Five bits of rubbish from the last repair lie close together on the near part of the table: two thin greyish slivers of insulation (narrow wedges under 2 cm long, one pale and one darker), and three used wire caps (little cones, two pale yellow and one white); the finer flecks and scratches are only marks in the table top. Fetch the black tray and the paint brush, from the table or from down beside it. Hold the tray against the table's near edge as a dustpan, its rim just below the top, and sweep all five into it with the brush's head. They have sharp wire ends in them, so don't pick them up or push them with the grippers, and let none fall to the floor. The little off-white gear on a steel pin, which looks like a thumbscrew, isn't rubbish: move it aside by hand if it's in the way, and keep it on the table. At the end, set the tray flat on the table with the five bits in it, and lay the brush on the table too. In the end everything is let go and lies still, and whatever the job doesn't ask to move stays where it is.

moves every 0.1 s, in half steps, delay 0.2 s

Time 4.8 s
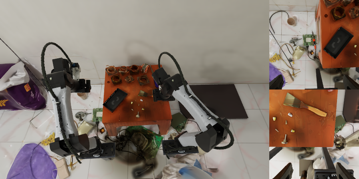C559 R535690344497598521600502505067 L429666353501590544600498503093

R438552484488514500494
R436554482488514500500
R434554481486514501493
R432554478486512501495
R434552477486512501494
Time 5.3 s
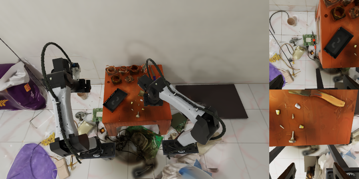C559 R520702340500599511600500500056 L429666353501590544600498503093

R439546477487510502500
R454534484489510503500
R461528488492510502495
R466520491492508502495
R467518489492506502500
